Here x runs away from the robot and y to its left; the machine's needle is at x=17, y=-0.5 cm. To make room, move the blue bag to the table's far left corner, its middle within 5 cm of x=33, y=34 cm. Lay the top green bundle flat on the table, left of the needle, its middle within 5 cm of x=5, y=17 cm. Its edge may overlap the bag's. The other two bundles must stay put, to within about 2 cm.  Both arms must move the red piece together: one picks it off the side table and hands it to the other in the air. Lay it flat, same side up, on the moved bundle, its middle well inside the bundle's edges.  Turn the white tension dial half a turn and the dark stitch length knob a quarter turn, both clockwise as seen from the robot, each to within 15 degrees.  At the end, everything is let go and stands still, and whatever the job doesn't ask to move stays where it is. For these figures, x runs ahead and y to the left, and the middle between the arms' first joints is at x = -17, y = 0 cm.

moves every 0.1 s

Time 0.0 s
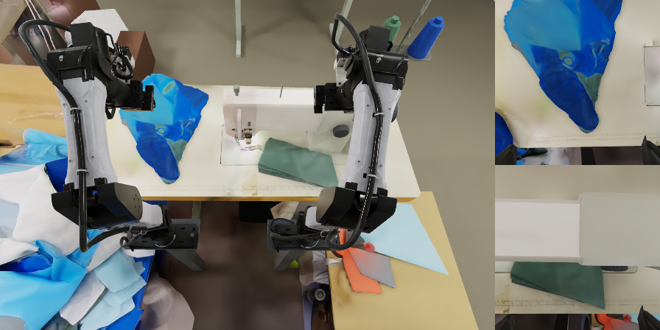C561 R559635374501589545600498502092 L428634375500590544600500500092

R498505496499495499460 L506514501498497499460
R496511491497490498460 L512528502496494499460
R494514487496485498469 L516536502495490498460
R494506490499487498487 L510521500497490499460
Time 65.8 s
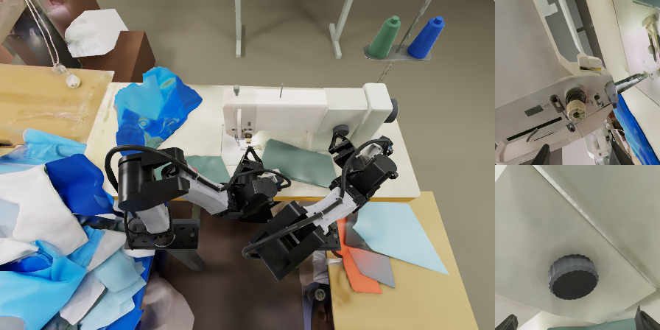C561 R577669370500526597571568482087 L503677363498512599465593488043

done
